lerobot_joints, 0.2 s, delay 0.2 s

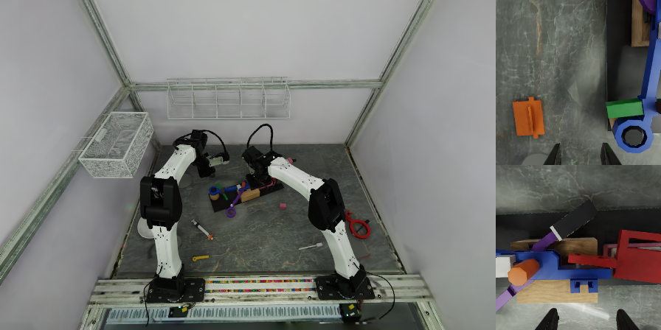R joints 40 130 118 -62 6 18, 404 1 98, 26 9 -96, 35 -94 1, 47. L joints -8 119 105 -60 12 64, 456 211 126, 24 -24 -94, -93 -32 -15, 33. Camera -114 58 871, 64 -2 -77, -2 -100 1
{"right_j1.pos": 39.6, "right_j2.pos": 130.3, "right_j3.pos": 117.7, "right_j4.pos": -62.0, "right_j5.pos": 5.6, "right_j6.pos": 18.1, "right_grip.pos": 50, "left_j1.pos": -7.6, "left_j2.pos": 118.9, "left_j3.pos": 105.0, "left_j4.pos": -59.6, "left_j5.pos": 11.7, "left_j6.pos": 63.8, "left_grip.pos": 35}

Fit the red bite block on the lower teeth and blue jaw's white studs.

{"right_j1.pos": 39.3, "right_j2.pos": 131.8, "right_j3.pos": 116.7, "right_j4.pos": -59.4, "right_j5.pos": 5.1, "right_j6.pos": 17.9, "right_grip.pos": 51, "left_j1.pos": -7.6, "left_j2.pos": 118.9, "left_j3.pos": 105.0, "left_j4.pos": -59.6, "left_j5.pos": 11.7, "left_j6.pos": 63.8, "left_grip.pos": 34}
